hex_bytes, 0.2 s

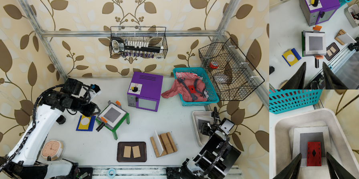R 459 867 382, 17 78 61, 96 1 -28, 59. L -209 632 380, 42 86 29, 78 -18 -60, 40. Camera 907, -1 78 63, 100 1 0

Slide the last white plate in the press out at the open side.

80F7AB74C82878F82E5D48979598F18B86D08CF932
